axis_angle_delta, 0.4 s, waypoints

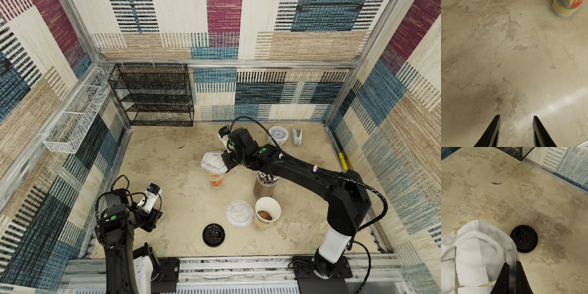R 379 28 194, 59 42 -70, 58 -81 1, 9. L 176 300 109, 50 -26 -82, -45 -89 1, 39. Camera -121 59 872, 62 -1 -78, -2 -100 0

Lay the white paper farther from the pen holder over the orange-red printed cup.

right position: -0.1 -0.2 -0.1; rotation: 0.54 -0.64 0.54 2.7; gripper: 0.0
left position: 0.0 0.1 0.0; rotation: 0.29 0.94 0.20 0.5; gripper: 4.0
